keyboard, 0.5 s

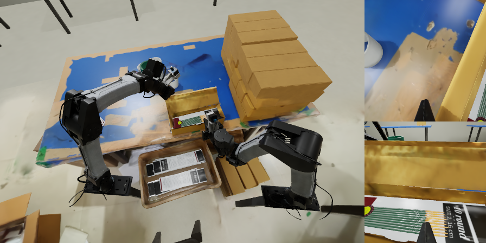R 83 659 393, -35 19 92, 93 2 36, 0. L -81 601 535, 47 79 39, 65 -1 -76, 0. Camera 739, -4 86 51, 100 5 0

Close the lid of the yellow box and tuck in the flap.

L> a8 f24 w5 k6 e9 j7
